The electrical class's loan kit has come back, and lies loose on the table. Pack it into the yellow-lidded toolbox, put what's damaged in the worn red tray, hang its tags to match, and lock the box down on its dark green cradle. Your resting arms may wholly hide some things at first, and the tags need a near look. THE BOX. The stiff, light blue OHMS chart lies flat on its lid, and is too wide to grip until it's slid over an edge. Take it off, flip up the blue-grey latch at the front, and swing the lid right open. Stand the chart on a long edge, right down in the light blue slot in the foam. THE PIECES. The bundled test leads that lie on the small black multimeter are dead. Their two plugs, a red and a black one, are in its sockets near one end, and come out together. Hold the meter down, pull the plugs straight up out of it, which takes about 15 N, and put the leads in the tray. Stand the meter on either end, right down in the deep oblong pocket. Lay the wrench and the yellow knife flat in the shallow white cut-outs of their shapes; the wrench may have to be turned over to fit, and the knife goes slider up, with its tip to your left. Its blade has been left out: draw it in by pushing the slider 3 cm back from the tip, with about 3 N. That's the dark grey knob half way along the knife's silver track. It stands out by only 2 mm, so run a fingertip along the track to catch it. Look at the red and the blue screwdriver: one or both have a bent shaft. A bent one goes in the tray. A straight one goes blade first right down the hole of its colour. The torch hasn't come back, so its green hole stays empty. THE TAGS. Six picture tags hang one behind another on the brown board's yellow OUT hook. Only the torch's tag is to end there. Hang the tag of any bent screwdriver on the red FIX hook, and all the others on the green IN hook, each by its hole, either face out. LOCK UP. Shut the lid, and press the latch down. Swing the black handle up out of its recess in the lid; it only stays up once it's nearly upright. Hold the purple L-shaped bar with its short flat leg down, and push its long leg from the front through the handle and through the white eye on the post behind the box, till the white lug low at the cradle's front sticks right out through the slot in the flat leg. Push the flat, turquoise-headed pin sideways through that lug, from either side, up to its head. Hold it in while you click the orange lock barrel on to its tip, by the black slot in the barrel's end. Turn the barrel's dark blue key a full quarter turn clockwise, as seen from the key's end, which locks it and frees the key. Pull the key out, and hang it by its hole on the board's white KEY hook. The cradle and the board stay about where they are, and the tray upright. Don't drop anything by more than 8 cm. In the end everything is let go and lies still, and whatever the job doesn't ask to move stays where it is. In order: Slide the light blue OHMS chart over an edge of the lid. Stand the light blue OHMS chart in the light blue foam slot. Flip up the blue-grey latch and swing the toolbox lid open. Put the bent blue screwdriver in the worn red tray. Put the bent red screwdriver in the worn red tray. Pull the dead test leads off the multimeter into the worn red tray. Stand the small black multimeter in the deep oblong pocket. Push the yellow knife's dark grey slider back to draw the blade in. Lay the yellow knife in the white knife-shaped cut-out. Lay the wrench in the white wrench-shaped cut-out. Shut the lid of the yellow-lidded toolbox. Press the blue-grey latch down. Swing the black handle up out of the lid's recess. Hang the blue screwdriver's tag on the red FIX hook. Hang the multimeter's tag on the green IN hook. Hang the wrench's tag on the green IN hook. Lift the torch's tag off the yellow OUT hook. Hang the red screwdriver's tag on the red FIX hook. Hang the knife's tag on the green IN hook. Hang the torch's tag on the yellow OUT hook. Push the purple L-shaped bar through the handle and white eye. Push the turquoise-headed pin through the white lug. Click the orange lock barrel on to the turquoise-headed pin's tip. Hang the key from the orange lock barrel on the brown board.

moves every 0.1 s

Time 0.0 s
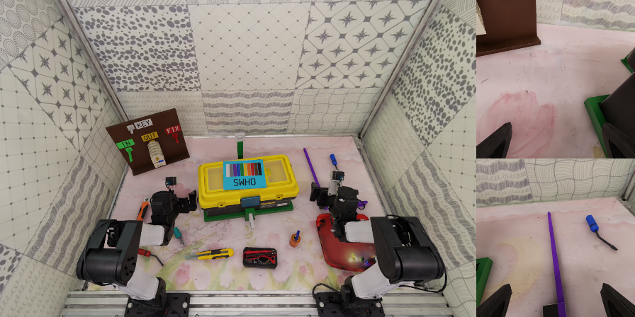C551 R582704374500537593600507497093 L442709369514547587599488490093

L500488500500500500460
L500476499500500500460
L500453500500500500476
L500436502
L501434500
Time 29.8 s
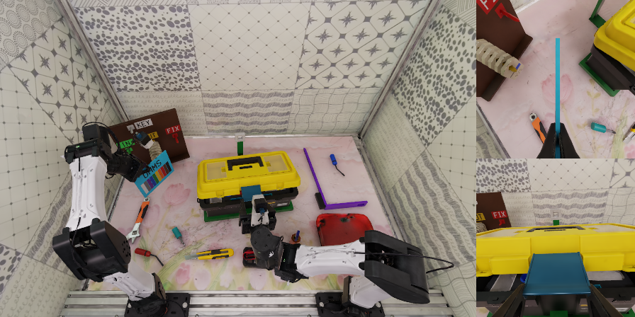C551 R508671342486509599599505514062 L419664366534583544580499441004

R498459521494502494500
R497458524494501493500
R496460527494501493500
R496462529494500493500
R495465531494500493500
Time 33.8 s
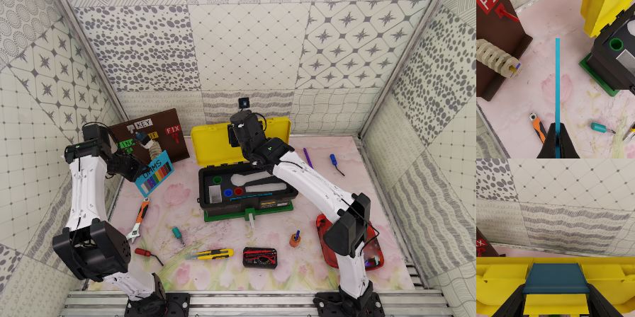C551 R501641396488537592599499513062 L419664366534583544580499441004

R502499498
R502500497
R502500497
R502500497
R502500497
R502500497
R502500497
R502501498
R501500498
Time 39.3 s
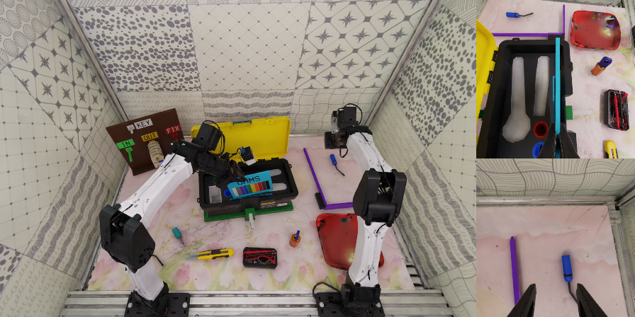C551 R599693419514580558599489492042 L501666355570571506510499401004

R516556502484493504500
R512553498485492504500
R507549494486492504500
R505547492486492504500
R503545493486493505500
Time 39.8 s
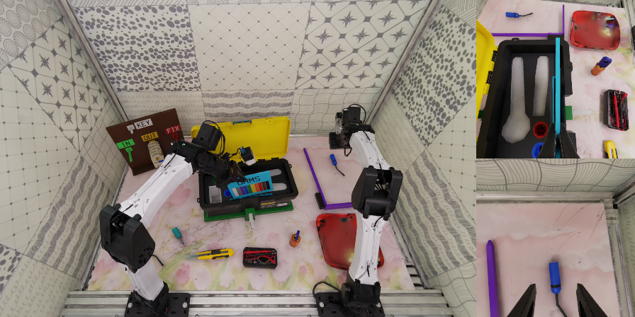C551 R606698423515583554599487493042 L501666355570571506510499401004

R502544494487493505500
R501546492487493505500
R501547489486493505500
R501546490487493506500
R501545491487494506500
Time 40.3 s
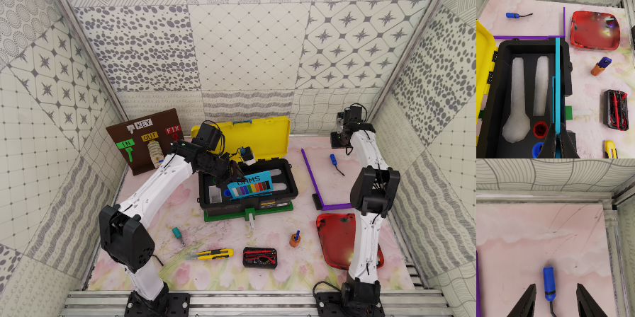C551 R609700425515584553599486493042 L501665355570571506510499401004

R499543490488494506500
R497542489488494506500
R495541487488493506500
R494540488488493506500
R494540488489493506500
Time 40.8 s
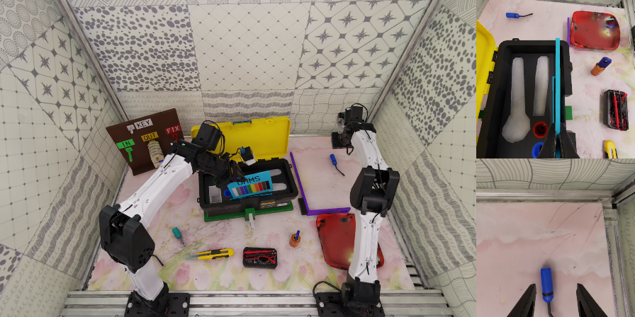C551 R609701425515584552599487494042 L501665355570571506510499401004

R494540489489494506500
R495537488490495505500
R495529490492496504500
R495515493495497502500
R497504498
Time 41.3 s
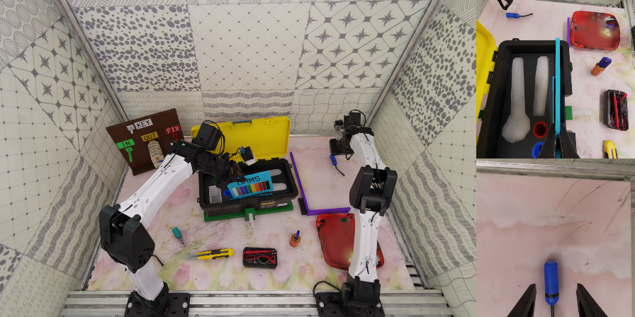C551 R608711422509589544600491500042 L501665355570571506510499401004

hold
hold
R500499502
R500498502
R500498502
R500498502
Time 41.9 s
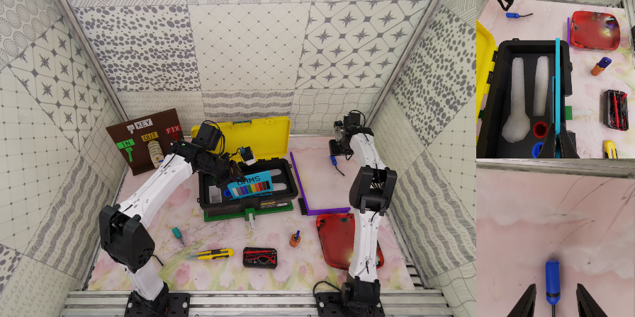C551 R608712421508590543600491500042 L501665355570571506510499401004

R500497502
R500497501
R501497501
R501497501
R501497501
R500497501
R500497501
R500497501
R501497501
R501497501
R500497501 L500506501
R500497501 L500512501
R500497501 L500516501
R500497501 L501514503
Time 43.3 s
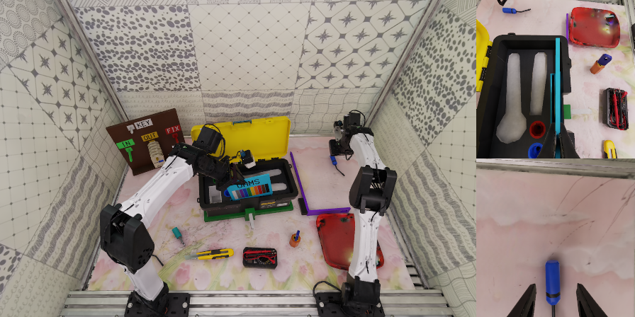C551 R608712421508590543600491500042 L501669354570571506510498401004

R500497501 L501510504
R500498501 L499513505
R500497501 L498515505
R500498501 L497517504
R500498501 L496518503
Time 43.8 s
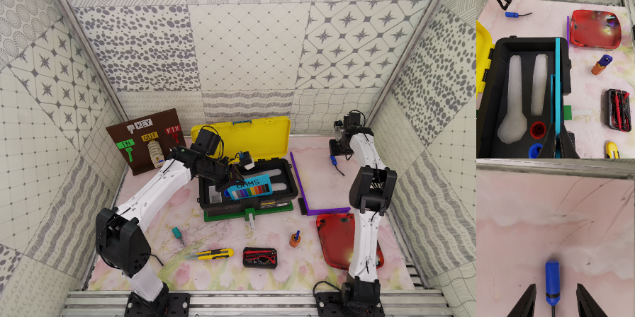C551 R608712421508590544600491500042 L501668354571570508510500401004

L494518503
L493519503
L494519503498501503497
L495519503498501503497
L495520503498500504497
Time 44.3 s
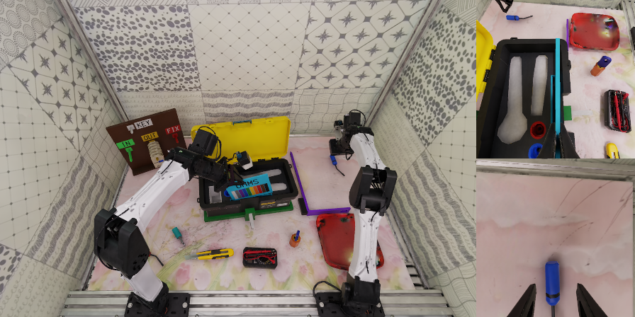C551 R608711422508589544600491500042 L500668354573568507510500401004

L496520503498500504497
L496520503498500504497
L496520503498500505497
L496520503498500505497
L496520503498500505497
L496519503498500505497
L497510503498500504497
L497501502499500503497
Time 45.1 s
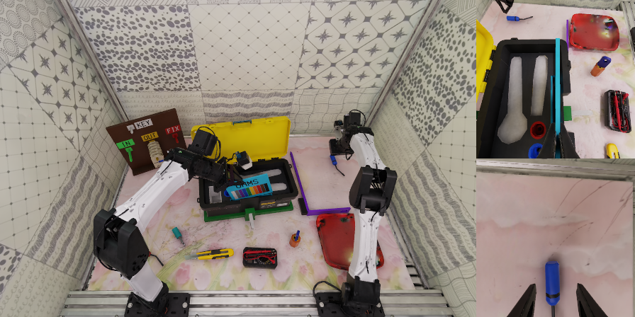C551 R608711422508589544600491500042 L500668354573568507510500400004

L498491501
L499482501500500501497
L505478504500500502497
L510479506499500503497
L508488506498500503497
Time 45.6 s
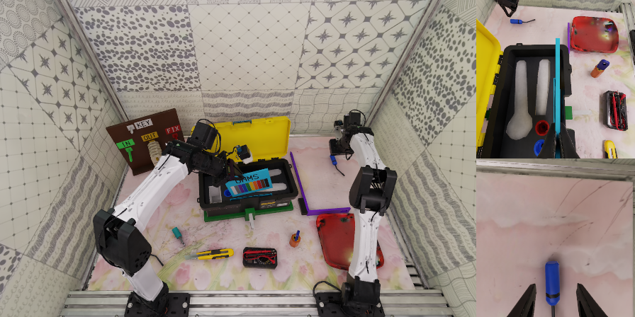C551 R608711422508589544600491500042 L500661355572569508510502401004

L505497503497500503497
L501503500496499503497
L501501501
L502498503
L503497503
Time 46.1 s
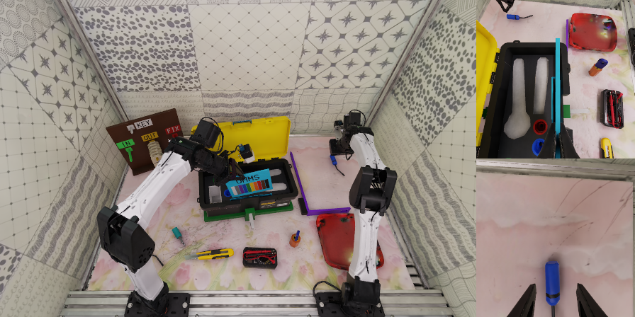C551 R608711422508589544600491500042 L501662355570571506510499401004

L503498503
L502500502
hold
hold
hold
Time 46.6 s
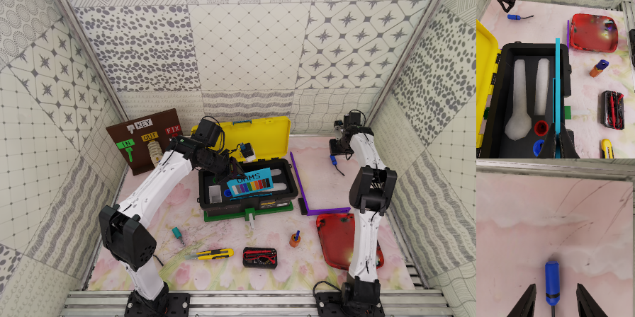C551 R608711422508589544600491500042 L501662355570571506511498401004

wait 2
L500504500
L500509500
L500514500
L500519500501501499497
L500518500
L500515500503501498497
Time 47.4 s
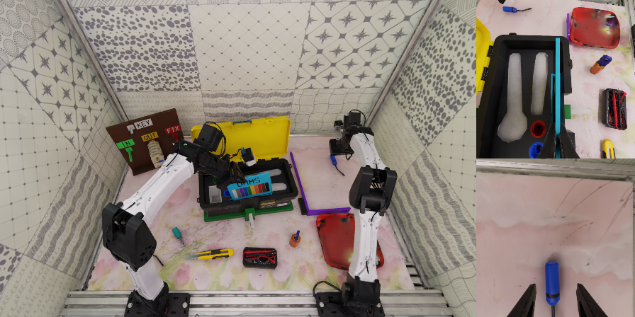C551 R608711422508589544600491500042 L501668355569572505511496401004

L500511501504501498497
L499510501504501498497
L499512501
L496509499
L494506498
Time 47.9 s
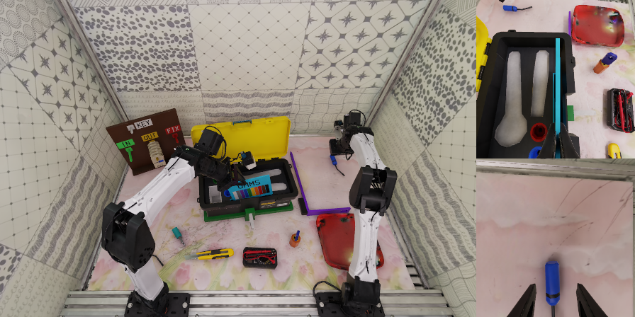C551 R608711422508589544600491500042 L502672355570572506511498401004

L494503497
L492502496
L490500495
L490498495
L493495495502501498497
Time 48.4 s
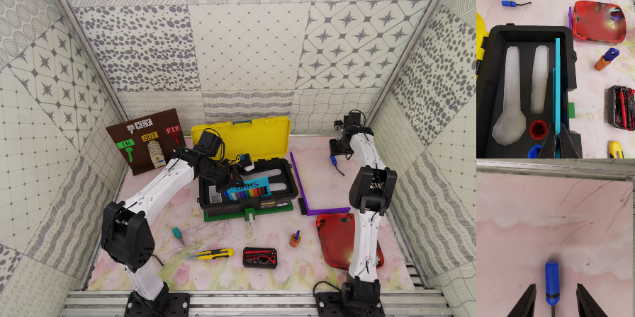C551 R608711422508589544600491500042 L500674356569572505511497401004

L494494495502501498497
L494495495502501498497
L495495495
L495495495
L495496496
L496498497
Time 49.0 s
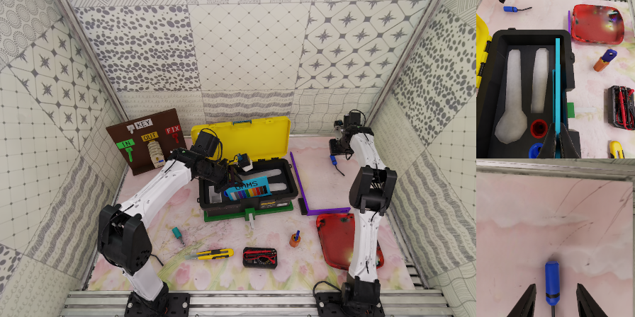C551 R608711422508589544600491500042 L499673355571570507510499400004

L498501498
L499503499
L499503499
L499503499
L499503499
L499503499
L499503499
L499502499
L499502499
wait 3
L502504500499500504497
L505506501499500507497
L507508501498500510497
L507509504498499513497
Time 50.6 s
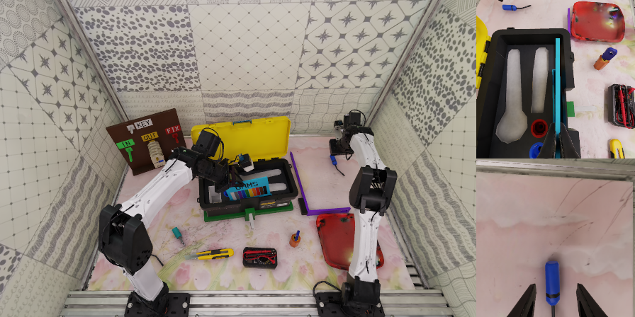C551 R608711422508589544600491500042 L500673355568573506509500400004

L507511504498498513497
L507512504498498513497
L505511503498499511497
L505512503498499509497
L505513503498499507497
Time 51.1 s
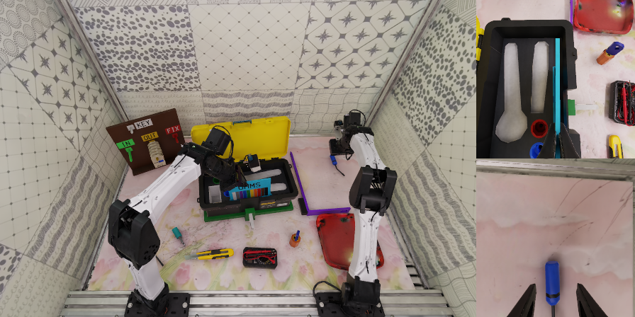C551 R608711422508589544600491500042 L502674355561579506510500400004

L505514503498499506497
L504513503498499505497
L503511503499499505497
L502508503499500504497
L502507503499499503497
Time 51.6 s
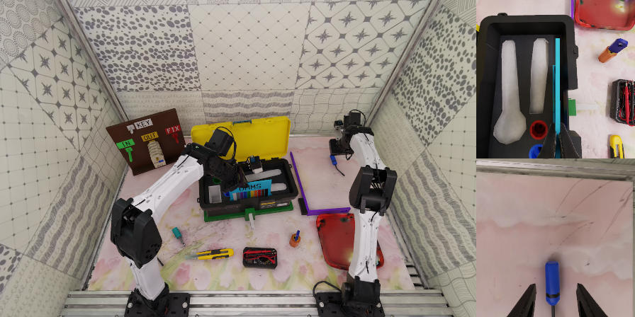C551 R608711422508589544600491500042 L503676355559581506510500400004

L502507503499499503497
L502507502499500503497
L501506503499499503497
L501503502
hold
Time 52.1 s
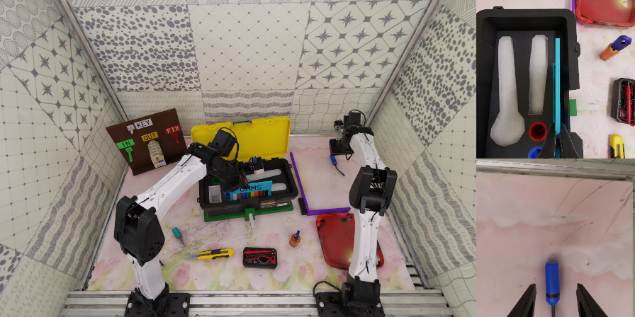C551 R608711422508589544600491500042 L504678355556583505510499400004

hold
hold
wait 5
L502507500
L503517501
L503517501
